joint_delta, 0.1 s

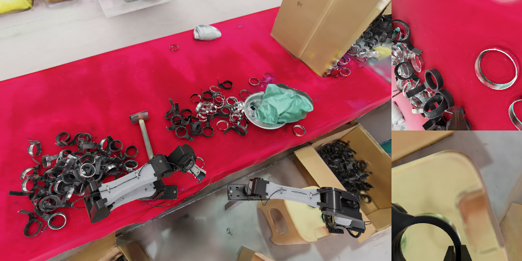R joints -107 155 90 -2 -4 -12, -142 -722 -182, -5 -39 -92, -100 8 2, 8. L joints -58 42 30 -37 -7 83, 143 42 124, 45 -49 -75, -50 55 -66, 0. Camera -173 36 978, 48 0 -88, -1 -100 0

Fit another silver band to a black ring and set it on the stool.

R499523528507501503492
